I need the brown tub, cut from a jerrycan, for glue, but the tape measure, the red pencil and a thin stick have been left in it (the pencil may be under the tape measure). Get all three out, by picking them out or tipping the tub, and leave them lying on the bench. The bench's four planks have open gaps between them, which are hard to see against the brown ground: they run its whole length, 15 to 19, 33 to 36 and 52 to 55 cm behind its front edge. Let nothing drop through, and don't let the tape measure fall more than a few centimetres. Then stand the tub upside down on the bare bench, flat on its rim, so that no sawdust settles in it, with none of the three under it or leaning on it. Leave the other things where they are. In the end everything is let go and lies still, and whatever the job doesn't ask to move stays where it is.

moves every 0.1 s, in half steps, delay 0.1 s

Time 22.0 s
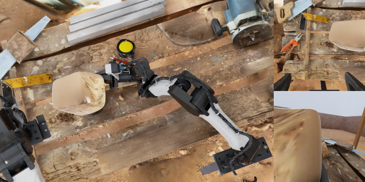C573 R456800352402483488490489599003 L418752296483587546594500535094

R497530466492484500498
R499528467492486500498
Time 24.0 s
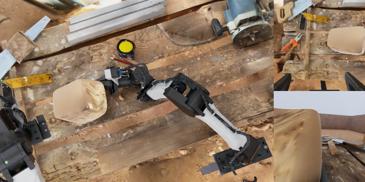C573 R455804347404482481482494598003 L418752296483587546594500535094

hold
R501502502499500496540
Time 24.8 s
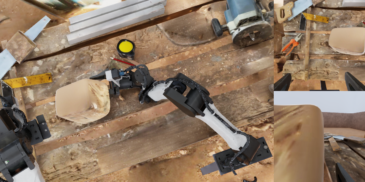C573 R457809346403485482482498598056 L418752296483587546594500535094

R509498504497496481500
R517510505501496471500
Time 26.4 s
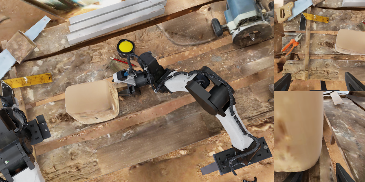C573 R478825350410541484482501598056 L418752296483587546594500535094

R566470486497494489500
R573442474495494486500
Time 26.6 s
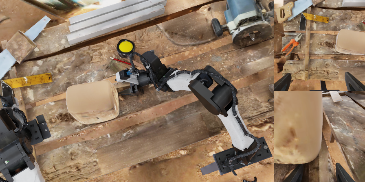C573 R482825351411544485483501599056 L418752296483587546594500535094

R576418462495494486500
R570396440497492487500
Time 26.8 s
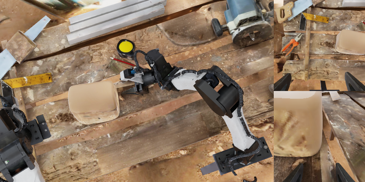C573 R487820350412545485484502599056 L418752296483587546594500535094

R566388424500492485500
R562392413498492483500
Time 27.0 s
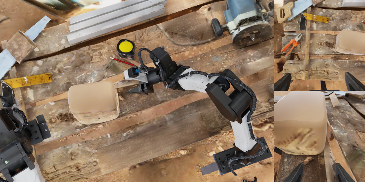C573 R490808347412545486484499599056 L418752296483587546594500535094

R561402409499492481500
R547448424494492482500
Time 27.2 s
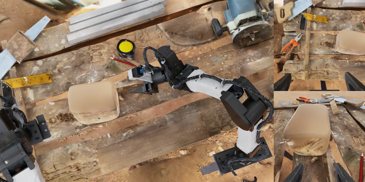C573 R494797343412546488485496599056 L418752296483587546594500535094

R536492443493492481500
R529528462489494480500
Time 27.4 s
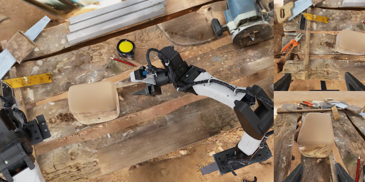C573 R495791340412546488484495599056 L418752296483587546594500535094

R527536470489496480500
R522528471491494485500
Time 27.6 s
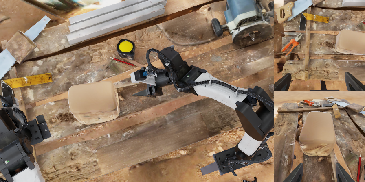C573 R496793340413548488484497599056 L418752296483587546594500535094

R520524472491494487500
R517518475492494490500
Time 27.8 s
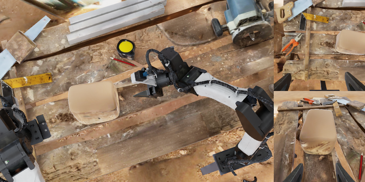C573 R497794339414550486484499599056 L418752296483587546594500535094

R511510480496494493500
R508502486497496495500
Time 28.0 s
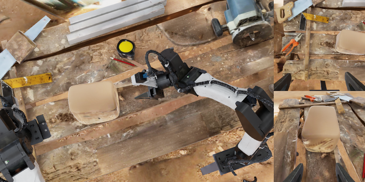C573 R497796337416552485483500598056 L418752296483587546594500535094

R505498489
R502494494
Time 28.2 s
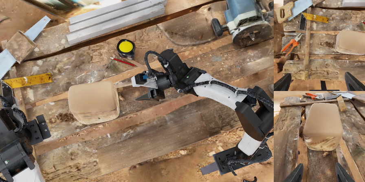C573 R498797336417553484482502598056 L418752296483587546594500535094

R501490498
R498490499
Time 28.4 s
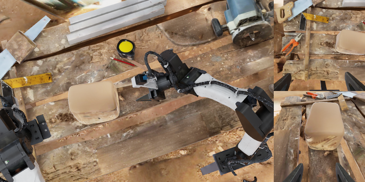C573 R498796336417553484482502598056 L418752296483587546594500535094

R498494499
R498496499
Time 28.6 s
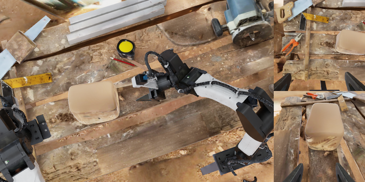C573 R498796336417553484482501598056 L418752296483587546594500535094

hold
hold
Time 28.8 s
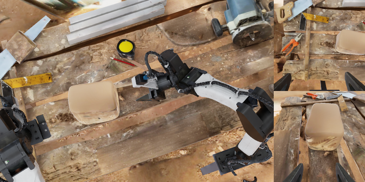C573 R498796336417553484482501598056 L418752296483587546594500535094

hold
hold
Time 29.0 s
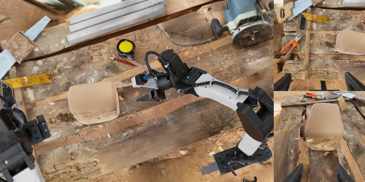C573 R498796336417553484482501598056 L418752296483587546594500535094

hold
hold
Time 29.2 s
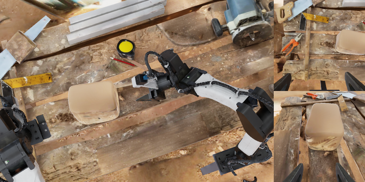C573 R498796336417553484482501598056 L418752296483587546594500535094

hold
hold
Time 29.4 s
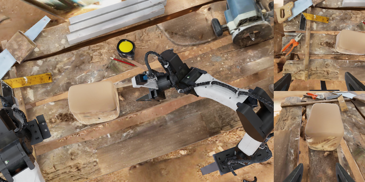C573 R498796336417553484482501598056 L418752296483587546594500535094

hold
hold
